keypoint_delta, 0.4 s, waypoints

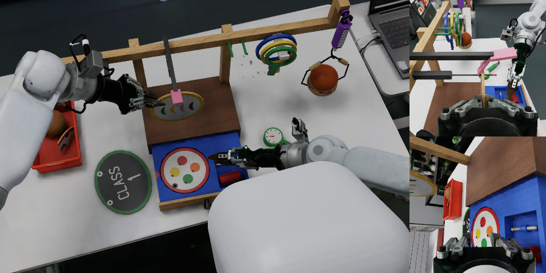R 27 1210 524, -88 45 17, 47 88 9, 33. L -100 1045 596, 75 64 14, 20 -1 -98, 5. Camera 1314, 0 90 44, 100 0 0

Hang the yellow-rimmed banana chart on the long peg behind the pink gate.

R500500500498496499502504500 L497500513498501504500500495
